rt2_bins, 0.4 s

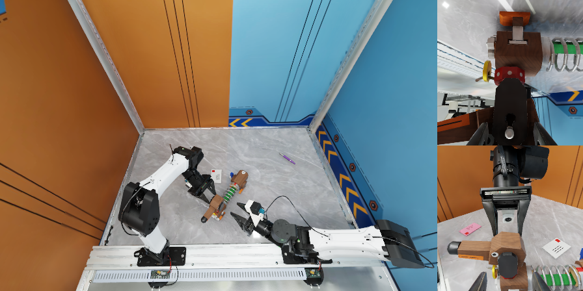R 128 -8 194, 59 80 -10, 80 -60 -7, 44. L 197 94 151, -41 -55 -73, 81 -59 -1, 44. Camera -113 53 892, 63 0 -78, -1 -100 -2

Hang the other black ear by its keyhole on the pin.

0 206 112 154 69 122 100 134 139 139 145 129 124 124 134
